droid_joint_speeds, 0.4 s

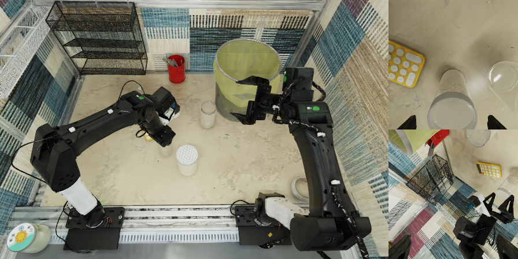R joints 1 64 74 -49 -43 102, 293 -189 332, 56 68 -47, -73 14 -66, 94. L joints -41 99 83 -63 -1 0, 271 71 134, 14 -12 -98, -66 -75 0, 78. Camera -129 -45 842, 52 -1 -85, -1 -100 1

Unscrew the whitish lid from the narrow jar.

[0.00, 0.00, 0.00, 0.00, 0.00, 0.00, 0.00, 0.00, 0.00, 0.00, 0.00, 0.00, 0.00, 0.17]
